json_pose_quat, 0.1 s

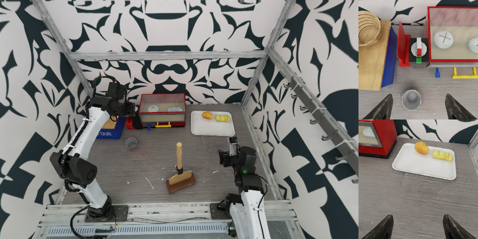R 248 -299 170, 84 12 -54, 15 -99 2, 69. L 444 223 270, 60 0 -80, 1 -100 1, 69. Camera -120 -47 884, 63 -1 -78, -2 -100 0
{"right": {"position": [0.248, -0.299, 0.170], "rotation": [0.028, -0.873, -0.071, -0.481], "gripper": 0.069}, "left": {"position": [0.444, 0.223, 0.270], "rotation": [0.001, 0.949, 0.007, 0.315], "gripper": 0.069}}

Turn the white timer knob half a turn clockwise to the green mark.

{"right": {"position": [0.248, -0.299, 0.169], "rotation": [0.028, -0.874, -0.071, -0.480], "gripper": 0.070}, "left": {"position": [0.432, 0.225, 0.265], "rotation": [-0.001, 0.952, 0.009, 0.306], "gripper": 0.070}}
